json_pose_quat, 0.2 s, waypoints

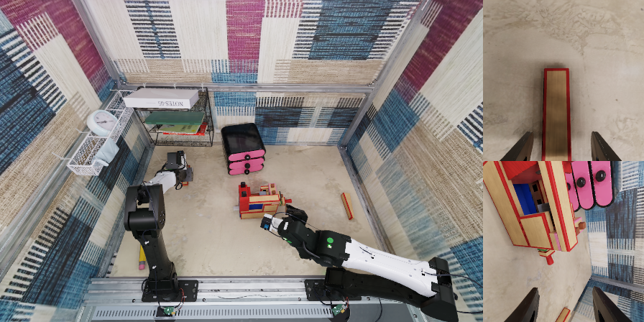R 220 -129 193, 84 11 -53, 54 -18 82, 53. L 504 324 44, 61 0 -80, 3 -100 2, 53. Camera -105 47 911, 63 -1 -78, -1 -100 1
{"right": {"position": [0.220, -0.129, 0.193], "rotation": [0.270, 0.655, 0.580, 0.403], "gripper": 0.053}, "left": {"position": [0.504, 0.324, 0.044], "rotation": [0.005, 0.948, 0.018, 0.319], "gripper": 0.053}}

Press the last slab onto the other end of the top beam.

{"right": {"position": [0.220, -0.129, 0.194]}, "left": {"position": [0.507, 0.331, 0.037], "rotation": [-0.011, 0.946, 0.030, 0.321]}}
